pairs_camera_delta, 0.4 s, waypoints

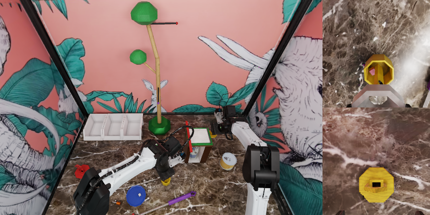R 341 136 977, -4 26 97, 99 -9 6, 64. L 20 313 771, 15 63 76, 48 63 -61, 45. Camera 882, -1 -70 -71

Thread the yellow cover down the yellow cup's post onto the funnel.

R: position x=-4 y=+11 z=+29 rotation rx=+0.1 ry=+0.0 rz=-0.6 grip=-16 | L: position x=+3 y=+11 z=+11 rotation rx=-0.7 ry=-2.1 rz=-1.0 grip=-45
